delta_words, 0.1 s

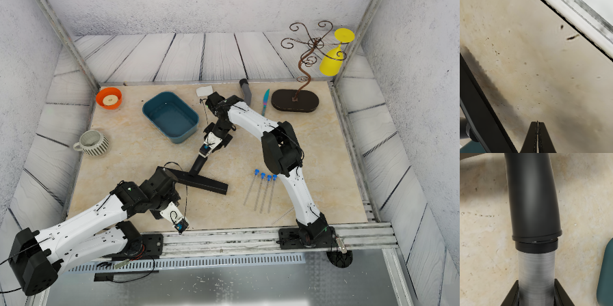R -65 912 525, -39 90 -19, -81 -25 52, 31. L -177 891 287, 30 93 22, -72 38 -58, 0. Camera 968, 1 88 48, 100 -1 0

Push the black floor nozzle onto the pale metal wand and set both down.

R left 8 near 12 tipnear 1 ccw 3 tipright 6 close 31 L right 1 up 1 away 14 tipaway 1 ccw 3 tipleft 5
